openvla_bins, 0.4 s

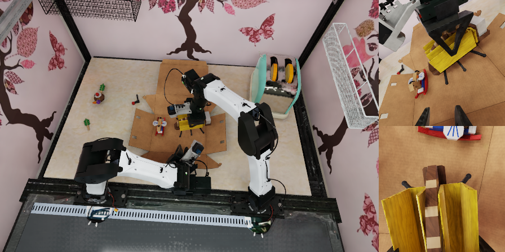R 5 -28 958, -25 48 84, -17 -87 45, 63. L -27 88 867, 1 -65 76, 81 45 37, 27. Camera 915, 2 -50 -87

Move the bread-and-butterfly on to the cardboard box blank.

128 128 128 129 129 128 145 128 128 128 128 128 128 74
